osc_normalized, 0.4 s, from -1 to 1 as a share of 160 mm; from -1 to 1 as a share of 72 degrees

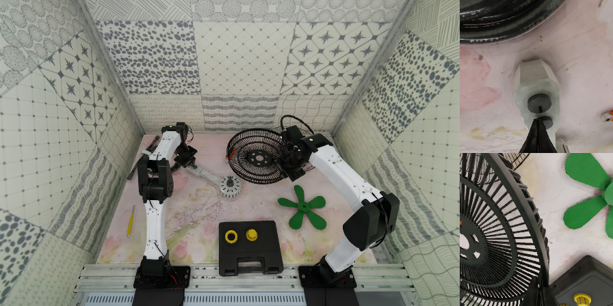R 331 -157 194, 19 13 -97, -82 -52 -23, 4. L 474 245 59, 3 -21 -98, 76 -62 16, 0. Camera -109 61 875, 63 -1 -78, 0 -100 1

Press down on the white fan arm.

[0.166, -0.227, -0.049, 0.002, 0.001, -0.111, 1.00, -0.007, 0.009, 0.070, 0.000, 0.000, 0.000, 0.17]
